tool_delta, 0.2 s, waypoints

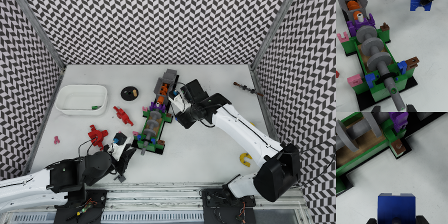R 69 707 405, -29 89 34, 71 -4 70, 33. L -132 704 268, 58 46 67, 77 -3 -64, 22. Camera 880, 1 85 52, 100 -1 0

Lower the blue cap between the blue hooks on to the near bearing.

R518458494509500484467 L487497502503496502499
